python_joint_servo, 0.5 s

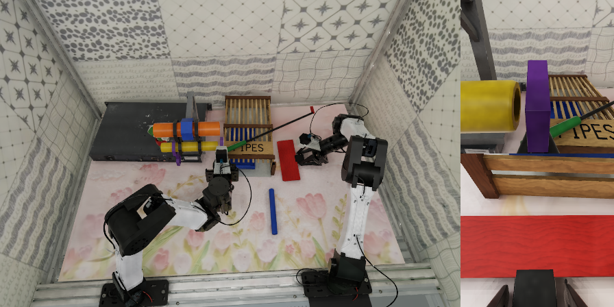R joints -14 143 114 -73 -47 -108, 451 -287 14, 1 74 -67, 100 -2 -1, 51. L joints -53 110 47 67 -52 4, 378 21 180, 100 -3 2, -3 -100 -2, 10. Camera -138 5 928, 57 -1 -82, -5 -100 -2
right.servo_j([-0.240, 2.501, 1.994, -1.276, -0.817, -1.881])
right.gripper.move(0.051)
left.servo_j([-0.933, 1.912, 0.817, 1.163, -0.902, 0.076])
left.gripper.move(0.010)

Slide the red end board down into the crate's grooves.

right.servo_j([-0.240, 2.503, 2.002, -1.290, -0.813, -1.880])
right.gripper.move(0.040)
left.gripper.move(0.000)
